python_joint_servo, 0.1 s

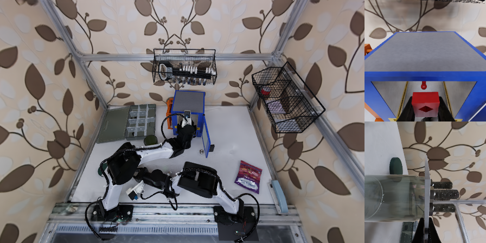R joints 72 127 56 70 3 -89, 174 223 108, 34 94 -1, 3 0 100, 4. L joints -53 120 85 22 -48 -10, 443 -75 204, 98 -8 -16, -8 -100 0, 28. Camera -127 -61 895, 63 2 -78, 1 -100 -2
right.servo_j([1.261, 2.225, 0.971, 1.230, 0.045, -1.551])
right.gripper.move(0.004)
left.servo_j([-0.934, 2.103, 1.479, 0.379, -0.843, -0.175])
left.gripper.move(0.028)

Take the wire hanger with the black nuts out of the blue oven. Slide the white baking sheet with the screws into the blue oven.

right.gripper.move(0.000)
left.servo_j([-0.943, 2.001, 1.330, 0.410, -0.856, -0.202])
left.gripper.move(0.000)
